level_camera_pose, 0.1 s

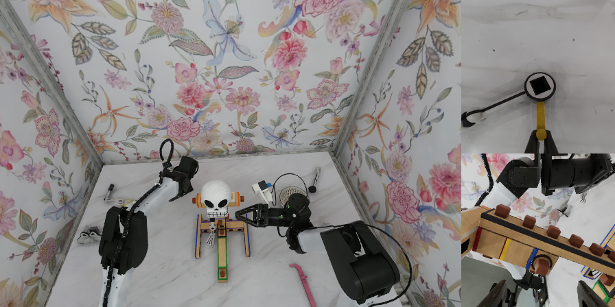R 11 687 391, -100 0 7, 3 92 40, 63. L -247 815 580, -36 81 46, 83 5 55, 7. Camera 866, -2 72 70, 100 2 0
R503672348400500507503592540063 L438704395464581546583505555007

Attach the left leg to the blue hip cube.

R503672354401499511501598520071 L446695395482585549584487553000
